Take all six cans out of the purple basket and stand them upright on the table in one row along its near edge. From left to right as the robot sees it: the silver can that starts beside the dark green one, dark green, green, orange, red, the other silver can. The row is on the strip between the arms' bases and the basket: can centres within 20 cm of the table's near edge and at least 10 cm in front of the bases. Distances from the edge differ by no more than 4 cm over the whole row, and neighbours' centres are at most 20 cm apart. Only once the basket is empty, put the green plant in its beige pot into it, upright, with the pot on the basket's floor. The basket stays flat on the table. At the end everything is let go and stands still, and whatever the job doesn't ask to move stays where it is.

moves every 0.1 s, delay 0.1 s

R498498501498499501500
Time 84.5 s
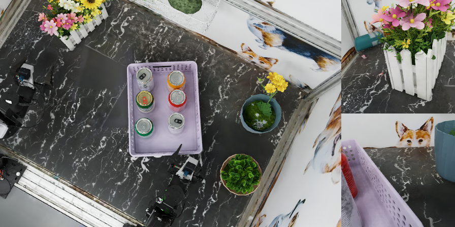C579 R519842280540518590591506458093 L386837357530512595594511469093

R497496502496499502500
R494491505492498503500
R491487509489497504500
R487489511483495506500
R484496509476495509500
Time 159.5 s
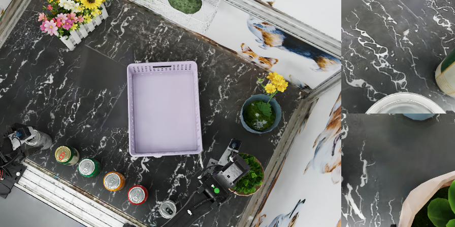C579 R544832271522588542592495462006 L387842291570564532542500409070

R487458507502498498495 L499492498498501503500
R481461508 L498492499498500503500
R477455514501498498495 L498490499498500503500
R484462511502498497495 L499492499
R482469512501498498495 L498493499
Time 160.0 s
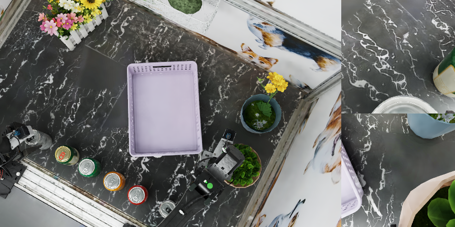C579 R537818277521587545594495467006 L387838291569565532542500409070

R478476513500499499495 L498493499
R473473519500498499495 L498490498
R480477517 L499492499
R480481517501499498495 L499492499499500503500
R478485517500499498495 L498493499498500503500
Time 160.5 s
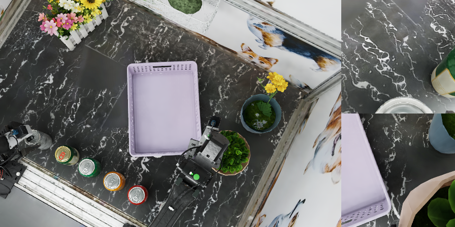C579 R527812284517587546596496472006 L387835291569565532542500409070

R474484522500499498495 L499490499498501503500
R480484519 L499492499
R482485519502500498495 L499493498
R480487519501501497495 L499493497499501503500
R476487524501500497495 L499490497499501503500
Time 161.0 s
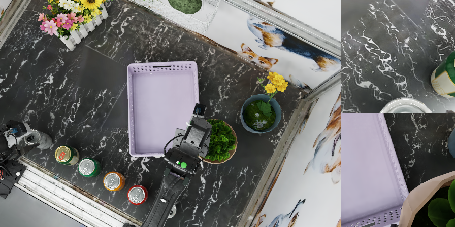C579 R517810292515588545597496475006 L386832292567566532543500410070

R480488520502499497495 L499492498
R481490519502500498495 L498493499
R481492520502501497495 L498493499498500503500
R477492526502501497495 L498491499498500503500
R481492521502501497495 L499492498498501503500
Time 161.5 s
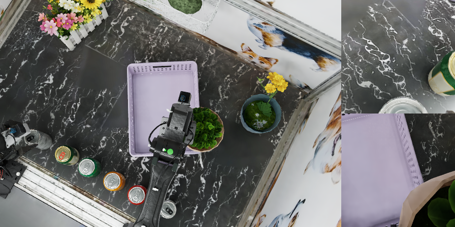C579 R505810302513588545598496481006 L387828291567567531542500409070

R482495520503501497495 L498493499
R482496520503502497495 L498493499499500503500
R478497526503502497495 L498491498
R482495523504502497495 L499493498
R482497523504502497495 L499494498498501502500
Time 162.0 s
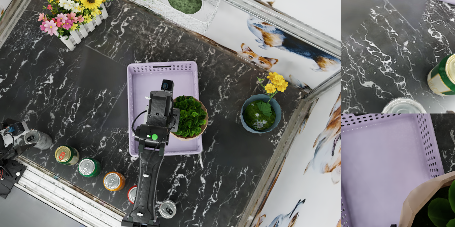C579 R493813311511589544599496484006 L387824291567568531542500409070

R483497523504503497495 L498494499498501503500
R482496527505503497495 L499492498498501503500
R483496524504502497495 L499493498499501503500
R487496520504502497495 L499494497499501503500
R492493517504503497495 L498496498499501503500
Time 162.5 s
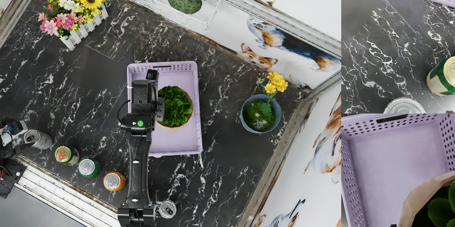C579 R483817319511589544599496484006 L386821291566569531543500410070

R495492515504503497495 L499497498
R495492513504503497495 L499497498
R496493509503503497495 L499498498
R499493507503502497495 L499498499
R500492507503502497495 L499498499
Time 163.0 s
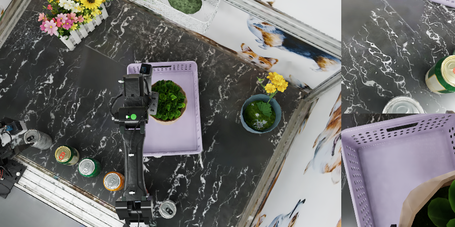C579 R479818323511589545598496483006 L386820291565569530542500409070

R500492507503502497495 L499498498
R499492508503502497495 L500498498
R497493507503502497495 L500498498
R500493505502502497495
R502492503502502497495
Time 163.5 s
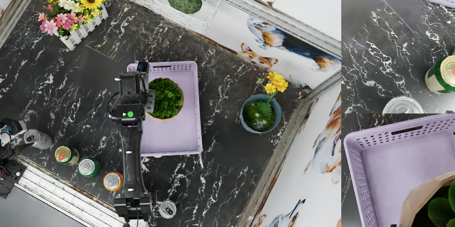C579 R477819325511589545598496483006 L386819291565569530542500409070

R505491503503502497495
R505491502503501497495
R505491502503501497495
R505491502503501497495
R505491502502501497495
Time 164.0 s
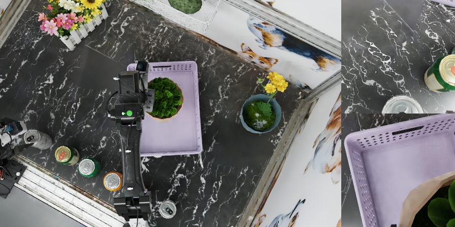C579 R478819325513588545598495482006 L386819291565570530542500409070

R503491502502501498495
R502493501
hold
R500503498
R499503499
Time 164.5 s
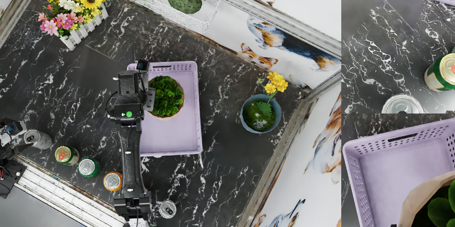C579 R479816326515587547598494481006 L386819291564571530542500409070

R499503499
R499503499
R499502500
R499502500
R499502500
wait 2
R500507500
R500513500
R500525500
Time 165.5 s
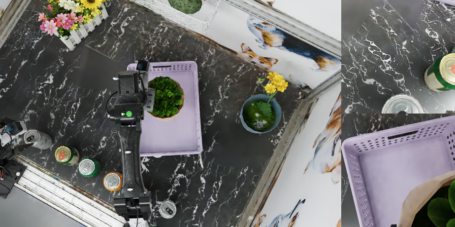C579 R478819325515588545598493481006 L386819291564571530542500409070

R500528502
R500526504506500500495
R500516507510500500495
R500507509512500501495
R500493511513500501495
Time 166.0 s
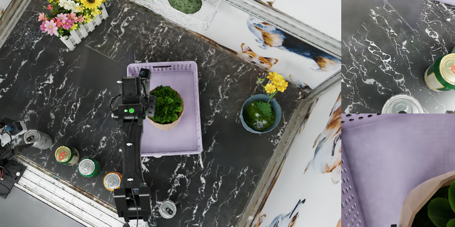C579 R479841322515592537598491482006 L386819291564571530542500409070

R500491511512500500495
R500491509511500500495
R500493506510500500495
R500493505508500500495
R500487505508500500495
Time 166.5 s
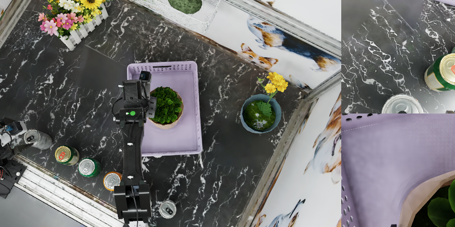C579 R478846324515590542598492482006 L386819291564571530542500409070

R500490504507500501495
R500492502506500501495
R500495501505500501495
R500498501504500501495
R500497500503500501495
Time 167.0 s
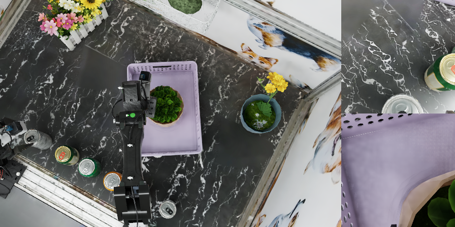C579 R479846326516588545598492481006 L386819291564571530542500409070

R500499499
R499501498
R499501498
R499501498
R499501498
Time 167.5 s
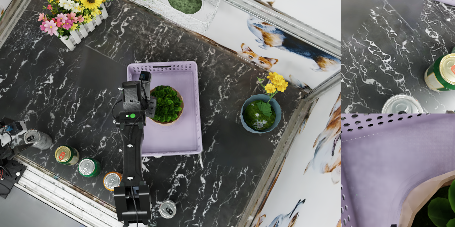C579 R479846326516587546598492481006 L386819291564571530542500409070

R499501498
R499501498
R499501498
hold
hold
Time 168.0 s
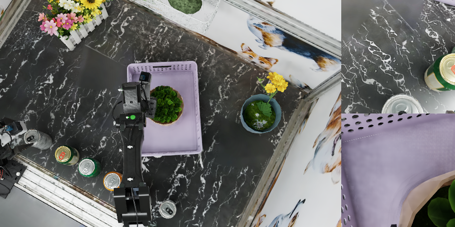C579 R479846325516587547598493481006 L386819291564571530542500409070

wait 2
R500501499499499501539
R500501499499500501539
R500501499499500500527
hold
R501498500
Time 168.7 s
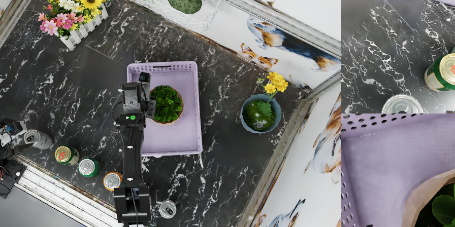C579 R478847325514587547598494482043 L386819291564571530542500409070

R502498500
R503493500
R503486501
R503473501
R503463501
R502451496
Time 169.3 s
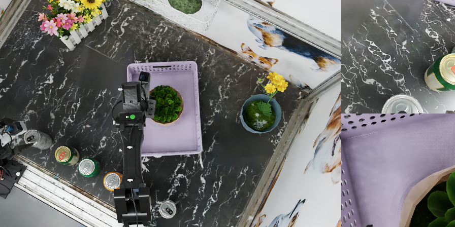C579 R478842325514587546598494482043 L386819291564571530542500409070

R501443489
R498437482
R495433475
R494441473
R492450473
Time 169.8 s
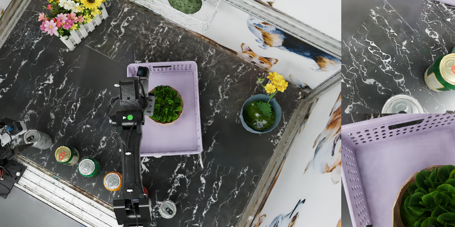C579 R478821322514587548598494481043 L386819291564571530542500409070

R492466476
R494476481
R498484486
R500485491
R501486495
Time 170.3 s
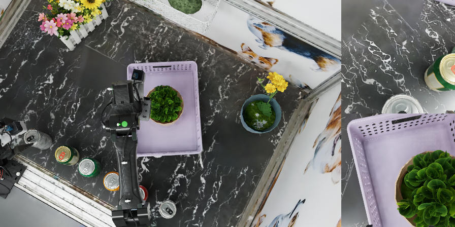C579 R475815317514589544598494482043 L386819291564571530542500409070

R501485497503501499500
R501486498504501499500
R500486499504501499500
R500487499504501499500
R500490499503500500500
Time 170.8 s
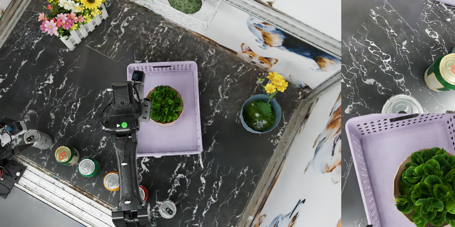C579 R475813316515588545598493482043 L386819291564571530542500409070

R500494500
hold
hold
R500503501
R500503500
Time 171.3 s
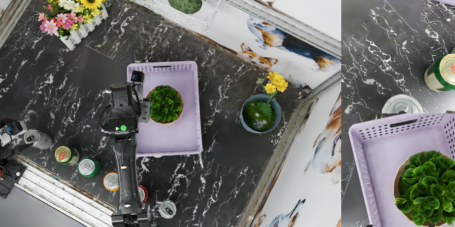C579 R475811316515587547598493481043 L386819291564571530542500409070

R500503501
R500503500
R500503500
R500503500
R500503501
R500503500
R500503500
R500502500
R500502500
R499502501
R499502500
R499502500
R500502501
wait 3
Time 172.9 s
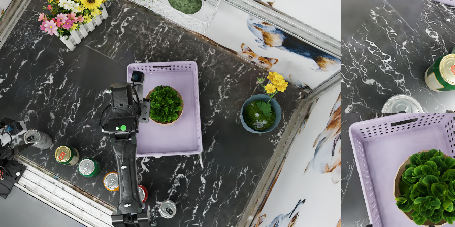C579 R475811316514587547598494482043 L386819291564571530542500409070

done
